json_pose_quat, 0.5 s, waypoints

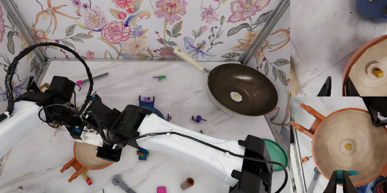R 194 127 139, 4 39 -92, 99 -15 -2, 12. L 296 223 97, 19 -23 -95, -73 -68 2, 25. Camera 8 8 696, 58 -1 -81, 0 -100 1
{"right": {"position": [0.194, 0.127, 0.139], "rotation": [0.138, -0.744, -0.637, -0.148], "gripper": 0.012}, "left": {"position": [0.296, 0.223, 0.097], "rotation": [0.070, 0.907, -0.392, 0.137], "gripper": 0.025}}

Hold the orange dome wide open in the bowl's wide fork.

{"right": {"gripper": 0.000}, "left": {"position": [0.303, 0.197, 0.099], "rotation": [0.079, 0.819, -0.565, 0.061], "gripper": 0.026}}
